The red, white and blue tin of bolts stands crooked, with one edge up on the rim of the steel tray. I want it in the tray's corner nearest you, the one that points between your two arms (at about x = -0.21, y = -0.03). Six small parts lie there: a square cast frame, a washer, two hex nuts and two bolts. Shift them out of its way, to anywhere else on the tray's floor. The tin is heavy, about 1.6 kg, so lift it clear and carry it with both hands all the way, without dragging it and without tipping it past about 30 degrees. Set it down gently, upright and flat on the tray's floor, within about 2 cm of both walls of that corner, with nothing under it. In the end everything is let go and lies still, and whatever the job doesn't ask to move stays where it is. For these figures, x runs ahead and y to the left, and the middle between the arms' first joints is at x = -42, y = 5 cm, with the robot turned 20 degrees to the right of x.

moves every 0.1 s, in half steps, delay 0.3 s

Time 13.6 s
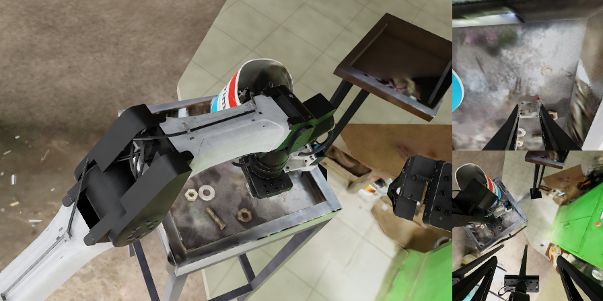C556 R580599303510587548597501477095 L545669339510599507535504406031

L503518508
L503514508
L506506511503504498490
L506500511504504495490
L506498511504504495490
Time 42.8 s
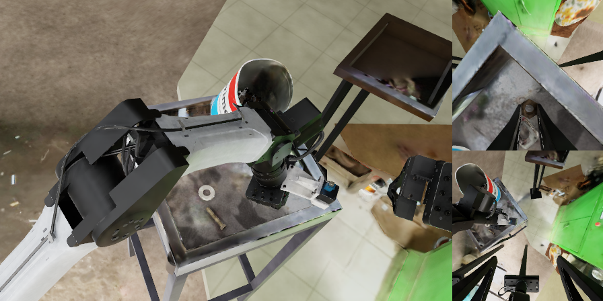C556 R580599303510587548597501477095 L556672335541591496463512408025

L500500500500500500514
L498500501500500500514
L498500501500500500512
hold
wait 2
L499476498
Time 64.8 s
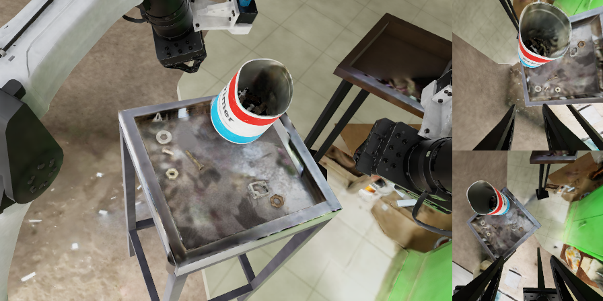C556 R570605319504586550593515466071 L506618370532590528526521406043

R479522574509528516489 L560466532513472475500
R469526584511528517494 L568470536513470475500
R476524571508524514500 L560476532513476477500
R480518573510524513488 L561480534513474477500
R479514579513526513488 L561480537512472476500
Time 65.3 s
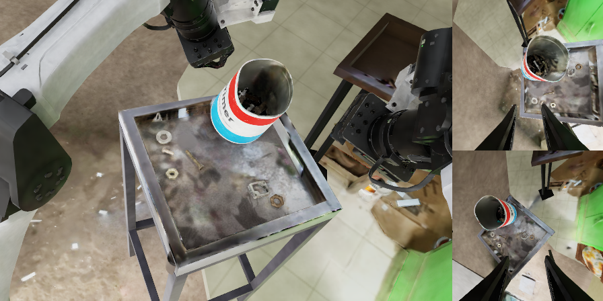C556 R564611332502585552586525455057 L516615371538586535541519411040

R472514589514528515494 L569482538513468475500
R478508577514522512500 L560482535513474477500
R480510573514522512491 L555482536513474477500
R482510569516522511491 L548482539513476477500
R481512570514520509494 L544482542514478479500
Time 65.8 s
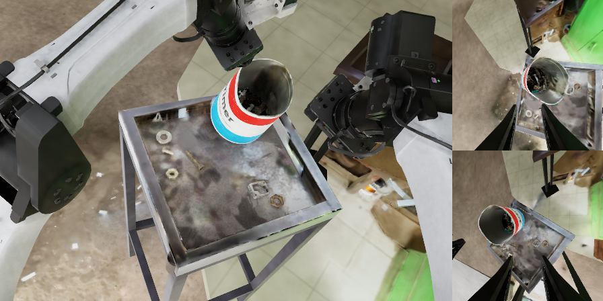C556 R557619346500585553576535445046 L528617373540581542555516418040

R481514565512518509500 L542486536513480480500
R488508554510516507500 L539482531514484482500
R496504544511512504500 L529484528513488485500
R498504534510510500500 L521488527513492487500
R499506528509506498500 L515498526513494490500
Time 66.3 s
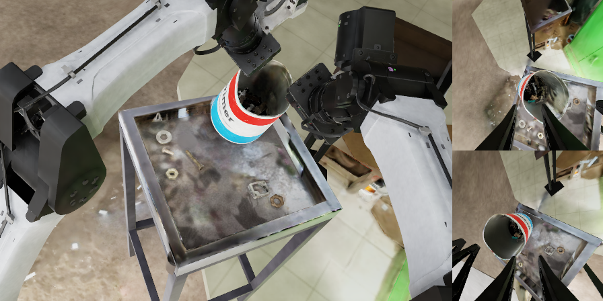C556 R553624355499583556568541440037 L534619376540579547564512425040

R498514524506504498500 L513502523511496492500
R500522520 L510496523511496492500
R501530517 L511484524513496490500
R499534516 L513480523514496489500
R500528513 L510480520513496490500
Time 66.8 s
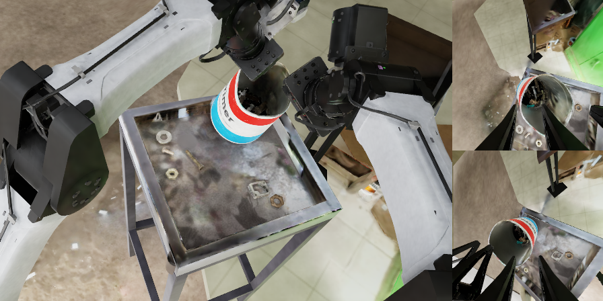C556 R552624359499580560566545440037 L535623378540578548566512426040

R500522510 L509482516511496492500
R500516507 L509474516513496490500
R500514507 L509472516513496490500
R499514506 L508472514513496490500
R499514506 L508466514513496490500
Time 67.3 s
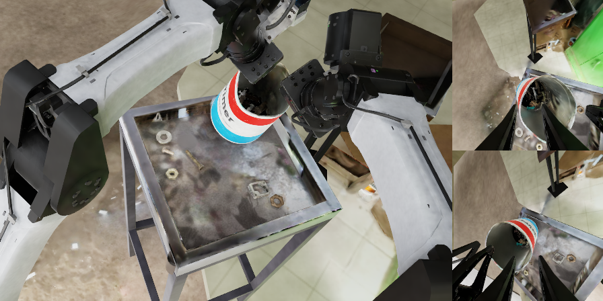C556 R552626360499580560566545440037 L536625378540578548566512426040

R501514504 L507466512511498492500
R502512503 L504464509510498493500
R503506500 L502468503508500494500
L501472502506500495500
L500476500
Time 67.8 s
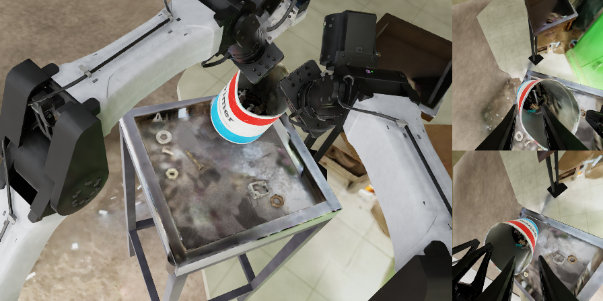C556 R552628361500581559566544439037 L537625380541576551567513427040

L499490498
L499504498
L499510498
L499510498
L499508498
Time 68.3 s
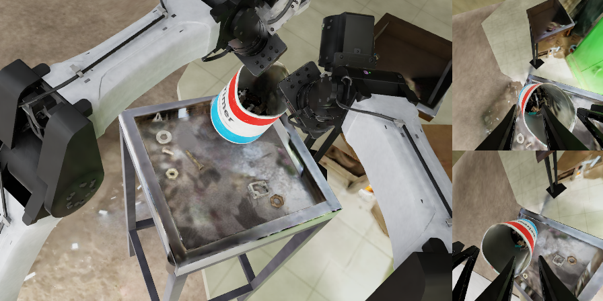C556 R552629361501580559566544439037 L537620381543573554568513428040

L500508497
L500508497
L499508498
L499508498
L499508498
L500508500
L500506500
L500504500
L500504500
L500504500
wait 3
R500510503 L499524508
R499522506499500498500 L498542514499500498500
R499522508 L499544516
R498526514 L497534520
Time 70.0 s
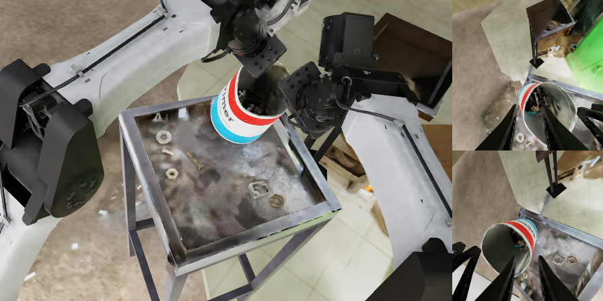C556 R552629361501581559566544439037 L537621380543573553568513427040

R499532516 L499516526507500492500
R501542517 L498518527507500492500
R502542516 L497514522505500494500
R502534516 L500502520507502492500
R501528514 L502494516505502494500
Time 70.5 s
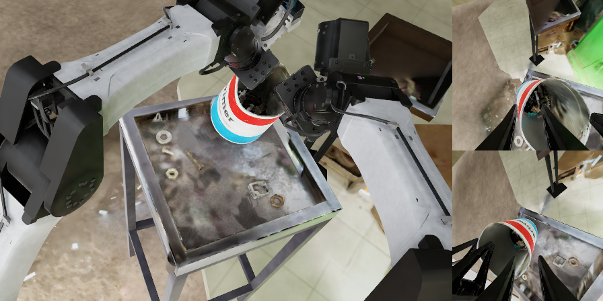C556 R551632361501581559566544439037 L536631381541576551568513428040

R501526514 L501494512506502495500
R501530514 L502492509505502496500
R501534514 L502492509505502496500
R501530512 L502490509
R503524510 L500490507
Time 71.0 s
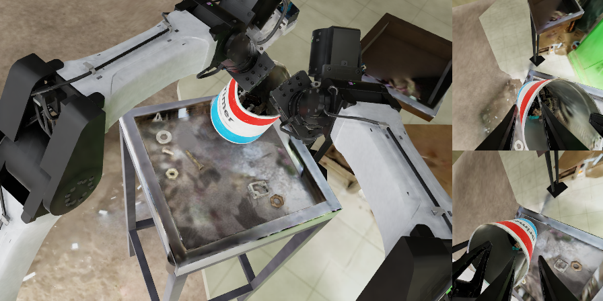C556 R551635363501580560566544440037 L536633383541575552568513428040

R503518508 L500492507
R503516508 L499494506
R504516505 L497494502
R504518505 L498496501
R504516505
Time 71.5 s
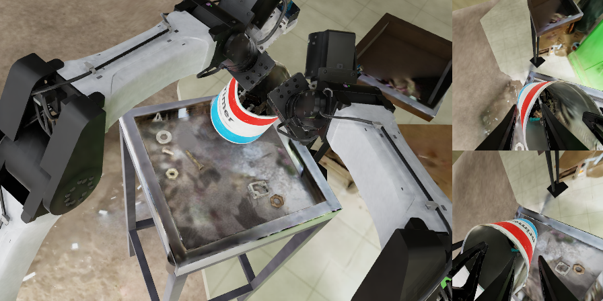C556 R551638364500580560566544440037 L536632384542573553568513428040

R502512503 L500496497
R501504502
hold
L499496498
L500496500
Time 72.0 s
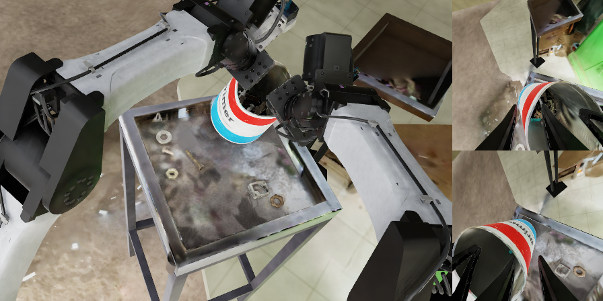C556 R551640364501581559566543439037 L536633384543573553568513428040

L500496500
L500494500
L500494500
R500498500500500500473 L500494500500500500469
R500498500500500500473 L500494500500500500469
R500498500500500500486 L500494500500500500484
R505500496 L502496496
R503500498 L502496496
L502496496
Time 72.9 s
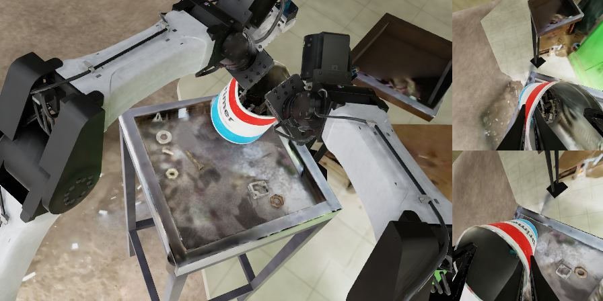C556 R550640365501580559566544439011 L536632384543573554568513428013

R500500497497502500489 L502498496499500498487
R502500496497502500489 L502496496
R500500497498502501490 L500498497
hold
hold
R500488500 L500484497
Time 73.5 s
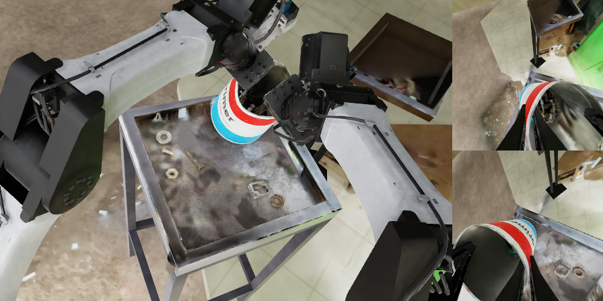C556 R550640364503581559568542440010 L536632384543573554567514428013

R500474500 L500472497
R500458500 L500456497
R504440505505504504491 L502436503
R504426505500502497491 L500432503496498488490
R505412506496502491492 L499426506490498480490
R509412516504502489492 L504422515497498477490
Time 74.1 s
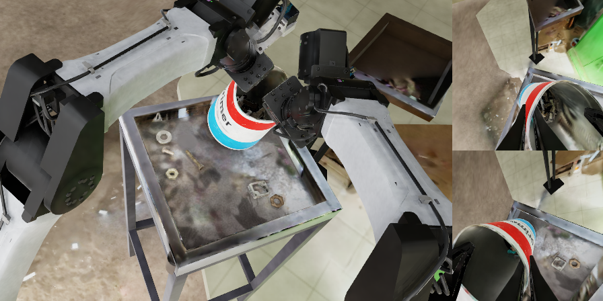C556 R549640360501586551567538436010 L535633380539578548566512426013

R511410517506502488492 L505420514497498472490
R513414513507504487492 L508426511497496472490
R513420513505504486492 L510434510494496469490
R513428513506504488492 L510440510495496471490
R514436515510504490492 L513446513498498474490
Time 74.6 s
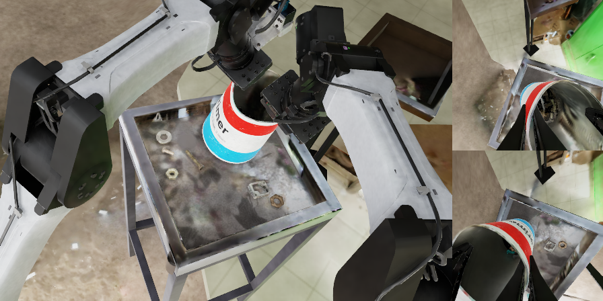C556 R547635356502593537568526432009 L532631377538584537567502426012

R515436516513504490492 L514446515499498476490
R516436518513504490492 L515444516499498473490
R513436517513504490492 L512446516499496473490
R512438516513504490492 L510450513497496472490
R512442516514504492493 L511452514499496476490
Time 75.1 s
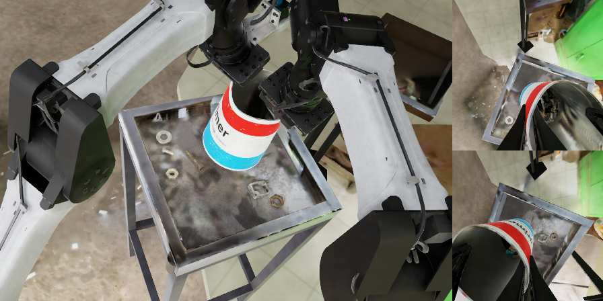C556 R546630353506596526570514430009 L531630374541586529567492426012

R515446519517504492493 L513454517502496476490
R517450522520504493493 L516454521505496476490
R517454525521506494493 L518456524507498477490
R516454528524506495493 L517456525507496477490
R516454528524504495493 L517456525507496477490
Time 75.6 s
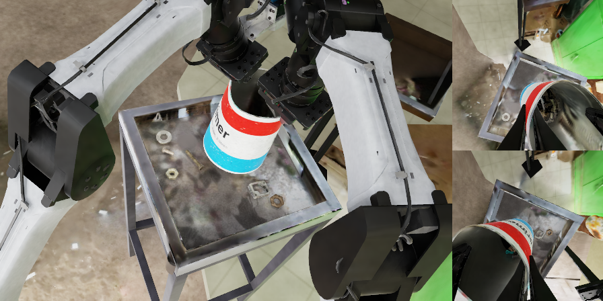C556 R546628351508597521571509430008 L531629372543587525568487428012

R516456528522504496493 L517458525509496478490
R512460526520504497493 L513462523507496480490
R509466521520504500493 L510468520505496484490
R503476518515502503493 L504478515502496489490
R498480511510502507493 L500484507500496493490
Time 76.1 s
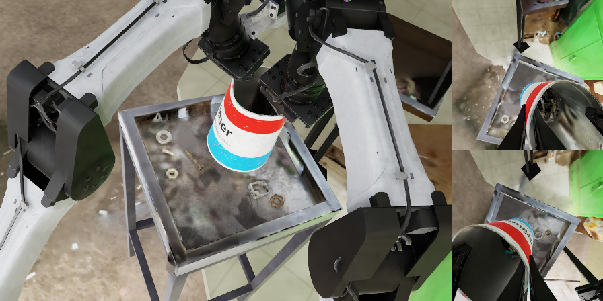C556 R547626352512597523571508430008 L532627373546585526567486427012

R500484503508504507493 L501490502498496494490
R499490496502506506493 L502500496
R499492496502506506493 L504500495
R499492496502506506493 L504502495
R499492496502506506493 L503502498
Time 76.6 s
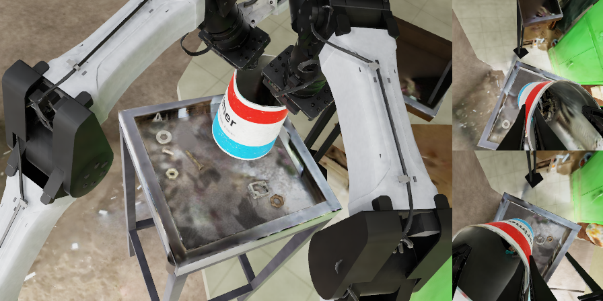C556 R548624355513595529572511431008 L532623376550582528567484427013

R500492497502504506493
R499490498504504505493
R497490500504504505493
R496492501504504505493 L496498501
R494492502504504505492 L494496502
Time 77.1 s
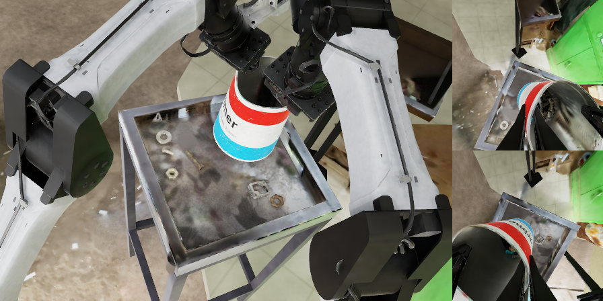C556 R548624354513595528572510431009 L533624375552581527566482427013

R494492502504504505492 L494496502
R494492502504504505492 L494496502
R494494502504504505492 L494498502
R494496502 L494500502
R495498504 L495502504
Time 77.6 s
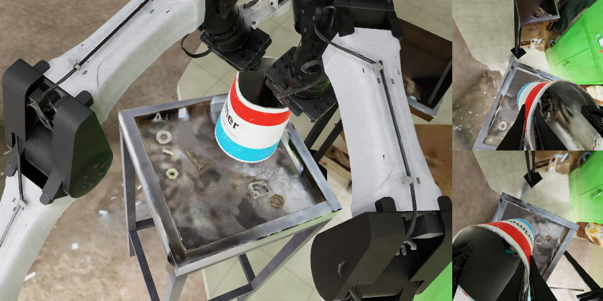C556 R549624354513595528571511431009 L533624375552581526566481427013

R495500504 L495506504
R495502504 L496508505
R495502504 L496508505
R495502504 L496506505
R494506492 L494512492
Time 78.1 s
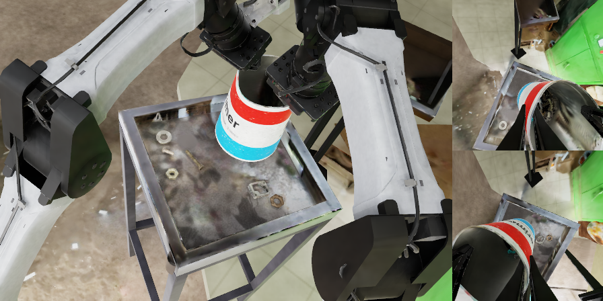C556 R548623354512595529570513430010 L533623375552581527566481427013

R491510482500496500491 L491514482
R482508466 L480514465498496501490
R474500457501496494491 L476506458
R467494450502494493491 L465500451503496498490
R462494446504494492491 L460498445505496496490
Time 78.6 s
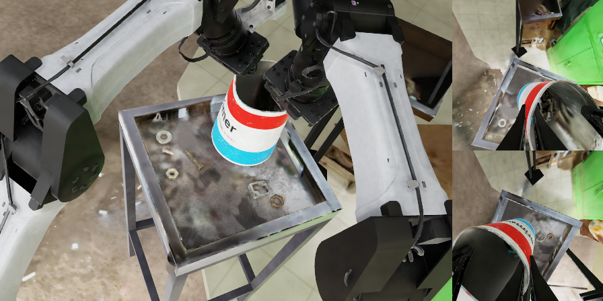C556 R547625352510596528570513430010 L532625372550582527568482429013

R461498442504494492491 L461504442505496496490
R464504440503496490491 L465512441504498495490
R474514447503498490491 L476520448504500495490
R482522453503500490491 L482528456504502495490
R488530461504500492491 L492536466505502496490
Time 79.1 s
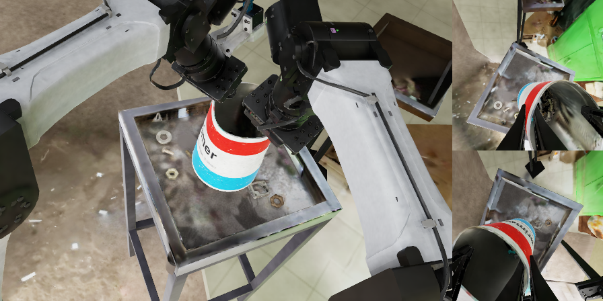C556 R538626339508596527573513433010 L522626358549583528571481432013

R495534466504500489491 L495540471505504496490
R498532474504500489491 L500538477505504496490
R499528478504500489491 L502532483506504498490
R501524484504500489491 L502528489506502498490
R501522484504500489491 L502526489506502498490
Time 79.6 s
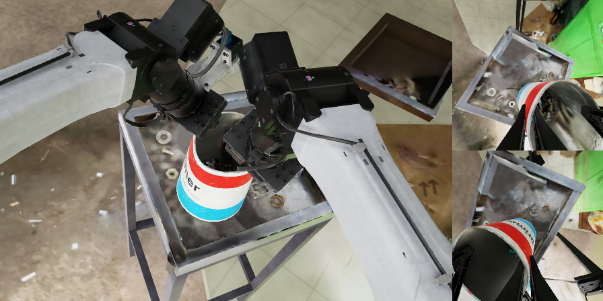C556 R533632326508596526573512433010 L516632346549583527571479433013

R500522487504498489491 L500526490
R502522489503500490491 L501526492
R504518495503500490491 L503522498
R506516501502500489491 L505522504
R506518505502500489490 L506522508
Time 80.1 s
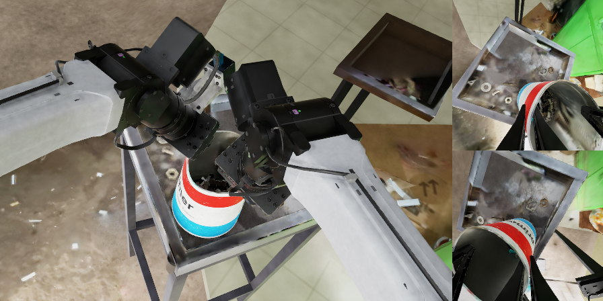C556 R531636321508596527573513433011 L515636341550582528571479433013

R506516505504500489490 L507520510
R506520505503500490490 L507524510
R508520507502500489490 L507524510
R506518508502498489490 L506524511
R506518508502498489490 L506522511
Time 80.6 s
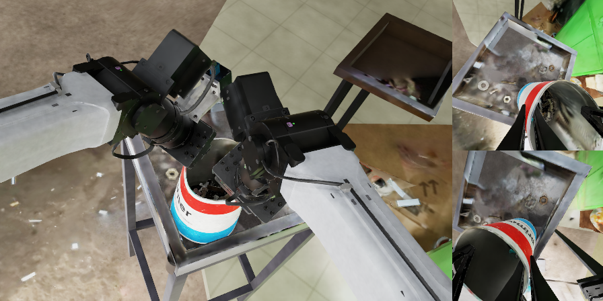C556 R531639320508596527573513433011 L515639339550582528571479433013

R505518506500498490490 L504522509
R506516505499498488490 L504522509
R506516505499498488490 L504522509
R505516504499498488490 L504522509
R505516504499498488490 L504522509
